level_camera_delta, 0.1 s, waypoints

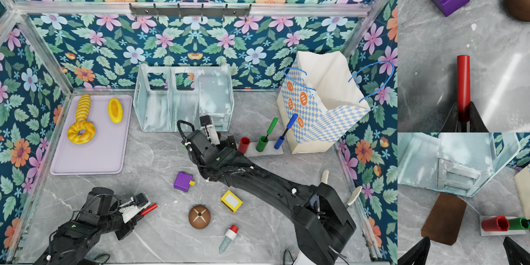R 70 707 398, 17 63 76, 95 -32 6, 92. L -188 820 185, 51 79 34, 54 1 -84, 14. Camera 853, 1 85 53, 100 -1 0

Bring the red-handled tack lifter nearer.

R480530510521523528501 L506510496501503497486
